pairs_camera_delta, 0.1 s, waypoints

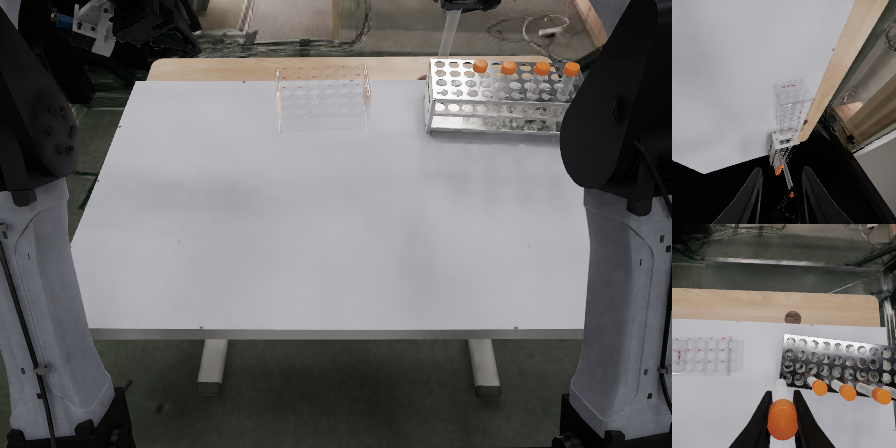R 161 -292 633, -3 2 100, 100 -4 3, 20. L -183 -238 599, 46 25 85, -9 -94 32, 35. Camera 559, 0 -59 -81

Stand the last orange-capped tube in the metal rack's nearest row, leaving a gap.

R: position x=+4 y=+6 z=+6 rotation rx=-1.1 ry=+0.5 rz=-0.3 grip=-20 | L: position x=-6 y=+5 z=+11 rotation rx=-1.1 ry=+0.0 rz=-0.4 grip=+1
